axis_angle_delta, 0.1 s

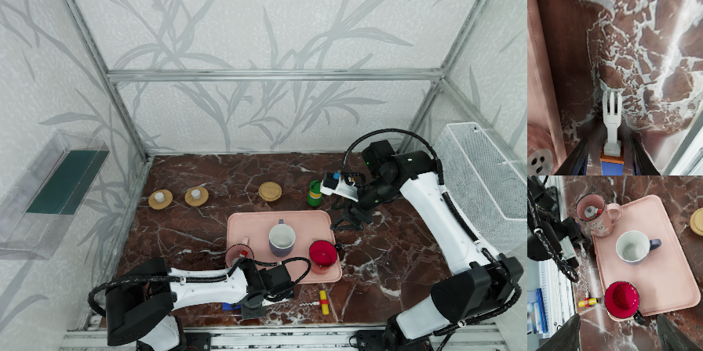R 260 -139 263, -2 60 -80, 95 -23 -20, 67. L 115 88 21, 14 2 -99, -98 -12 -14, 39. Camera -116 57 889, 64 -1 -77, -1 -100 0

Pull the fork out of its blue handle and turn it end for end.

right position: 0.0 0.0 0.0; rotation: -0.81 -0.59 -0.05 0.1; gripper: 6.8
left position: -0.3 -0.1 -0.1; rotation: -0.48 0.87 -0.10 1.1; gripper: 4.0
